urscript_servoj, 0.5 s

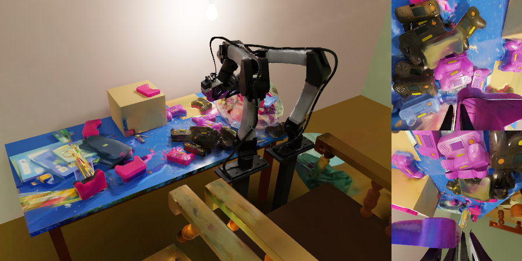R joints 20 78 68 -50 -31 116, 277 56 213, 24 64 -73, -96 4 -27, 31. L joints -16 85 84 -83 -19 -115, 274 117 211, 20 28 -94, 96 14 25, 6. Camera -777 828 864, 72 -42 -55, -50 -86 0
servoj([0.3444, 1.3535, 1.1845, -0.8650, -0.5433, 2.0246]) # right
rq_move(170) # right
servoj([-0.2854, 1.4792, 1.4735, -1.4441, -0.3237, -2.0042]) # left
rq_move(237) # left

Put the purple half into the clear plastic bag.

servoj([0.3484, 1.3460, 1.1842, -0.8674, -0.5405, 2.0330]) # right
rq_move(255) # right
servoj([-0.2846, 1.4775, 1.4736, -1.4436, -0.3197, -2.0035]) # left
rq_move(255) # left
